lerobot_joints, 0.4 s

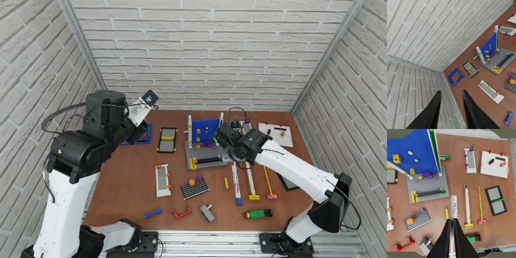R joints 48 93 90 -71 27 44, 290 -99 228, 50 -12 -86, -3 -99 11, 5. L joints -23 72 115 -76 -16 34, 266 241 471, 86 -7 -51, -40 -70 -59, 36. Camera -121 68 897, 62 0 -78, 1 -100 1
{"right_j1.pos": 48.3, "right_j2.pos": 92.9, "right_j3.pos": 90.1, "right_j4.pos": -70.8, "right_j5.pos": 27.2, "right_j6.pos": 43.9, "right_grip.pos": 6, "left_j1.pos": -22.6, "left_j2.pos": 71.8, "left_j3.pos": 114.9, "left_j4.pos": -75.5, "left_j5.pos": -15.5, "left_j6.pos": 33.5, "left_grip.pos": 40}

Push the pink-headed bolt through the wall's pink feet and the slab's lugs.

{"right_j1.pos": 48.3, "right_j2.pos": 92.9, "right_j3.pos": 90.1, "right_j4.pos": -70.8, "right_j5.pos": 27.2, "right_j6.pos": 43.9, "right_grip.pos": 0, "left_j1.pos": -38.3, "left_j2.pos": 74.4, "left_j3.pos": 113.3, "left_j4.pos": -77.7, "left_j5.pos": -24.4, "left_j6.pos": 39.9, "left_grip.pos": 40}
